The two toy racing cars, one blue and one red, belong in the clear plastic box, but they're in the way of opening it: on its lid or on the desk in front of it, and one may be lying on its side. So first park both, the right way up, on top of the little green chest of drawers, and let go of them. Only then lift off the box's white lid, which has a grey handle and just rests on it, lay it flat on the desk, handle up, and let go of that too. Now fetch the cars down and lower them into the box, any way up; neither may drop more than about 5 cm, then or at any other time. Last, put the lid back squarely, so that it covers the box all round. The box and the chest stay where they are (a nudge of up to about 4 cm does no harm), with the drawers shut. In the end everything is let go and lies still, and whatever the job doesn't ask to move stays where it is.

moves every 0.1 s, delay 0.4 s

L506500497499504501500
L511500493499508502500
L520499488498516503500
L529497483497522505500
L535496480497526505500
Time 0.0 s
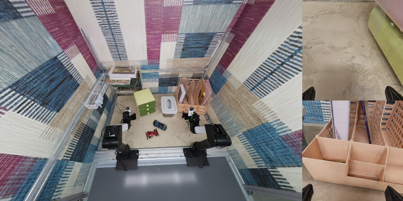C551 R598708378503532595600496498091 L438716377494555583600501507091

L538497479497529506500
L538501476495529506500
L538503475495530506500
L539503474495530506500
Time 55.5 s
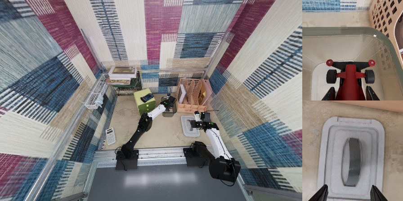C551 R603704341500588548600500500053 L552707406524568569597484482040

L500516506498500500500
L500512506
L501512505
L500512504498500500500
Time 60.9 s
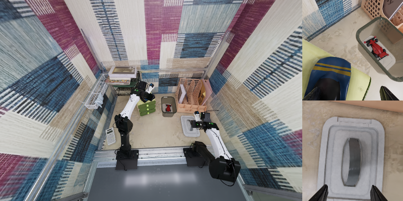C551 R603704341500588548600500500053 L498664398548573549575495434077

L493478489505507498500
L495482491504506498500
L496483491504506498500
L495482493504505497500
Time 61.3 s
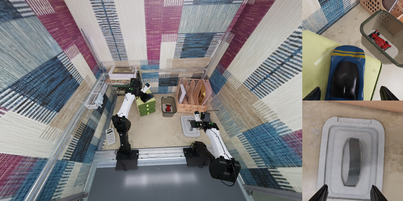C551 R603704341500588548600500500053 L489662397551573545569497428077

L493484494504505497500
L493485494503504498500
L495485494503504498500
L499485494503504498500
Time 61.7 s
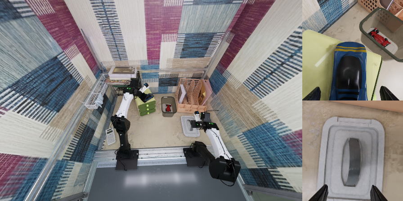C551 R603704341500588548600500500053 L487662396552573544566498425077

L502489495502504497500
L503491495501503497500
L503492496501502497500
L503492497502502498500
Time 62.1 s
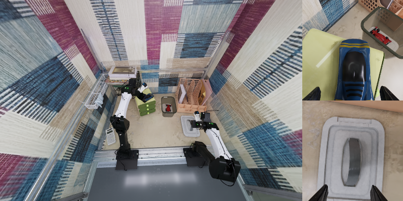C551 R603704341500588548600500500053 L483660396553573544565499424077

L503492497502502498500
L503492497502502498500
L502492497
L501493498
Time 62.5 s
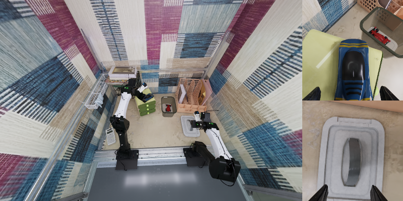C551 R603704341500588548600500500053 L483660396554572544564499423077

L500494499
L499494499
L499494499
L499494499
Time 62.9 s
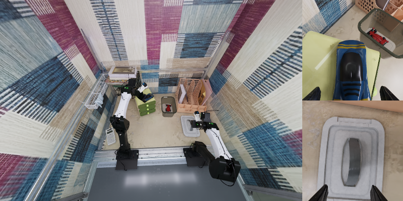C551 R603704341500588548600500500053 L484659395555572543562498422077

L499495499
L500495499
L500496499
L500497500
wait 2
L500502501
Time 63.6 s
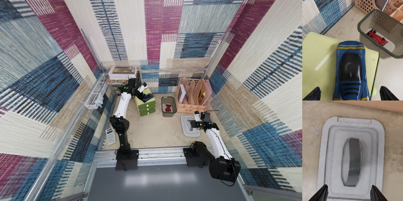C551 R603704341500588548600500500053 L484658395556571543562499422077

L500502501
L500502501
L500502501
L500502501
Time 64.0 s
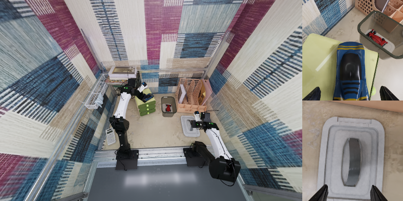C551 R603704341500588548600500500053 L484657395556570544562499422077

L500502501
L500502501
L505508506498499502500
L511515510496499504500
L516526515494499506500
L519543516490498507500
L514551510489498506500
L506549505490497505500
L500537502494497504500
L500526503497497502500
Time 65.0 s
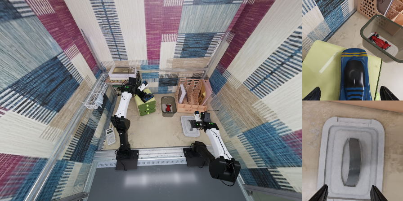C551 R603704341500588548600500500053 L487656398555570546562503422077

L499511503
hold
L500496500502498501495
L500497498501499501495
